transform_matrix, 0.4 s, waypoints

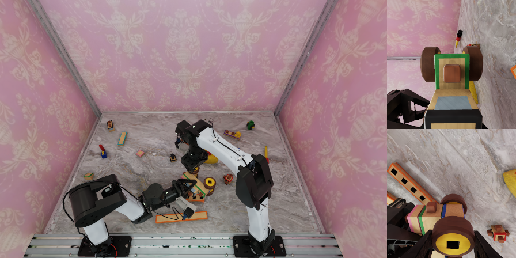R 277 -50 140, -6 8 -100, 71 -70 -10, 51. L 215 -49 105, 47 -87 -12, -8 9 -99, 31. Camera -114 -57 872, 64 1 -77, 0 -100 -1
right matrix: 0.704 0.707 -0.060 0.277 0.710 -0.700 0.077 -0.050 0.012 -0.097 -0.995 0.140; gripper: 0.051
left matrix: -0.878 -0.084 0.472 0.215 -0.478 0.088 -0.874 -0.049 0.032 -0.993 -0.118 0.105; gripper: 0.031

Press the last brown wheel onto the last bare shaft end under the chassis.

right matrix: 0.705 0.705 -0.080 0.277 0.709 -0.702 0.064 -0.050 -0.011 -0.101 -0.995 0.135; gripper: 0.049
left matrix: -0.879 -0.049 0.475 0.217 -0.477 0.040 -0.878 -0.051 0.023 -0.998 -0.059 0.122; gripper: 0.029
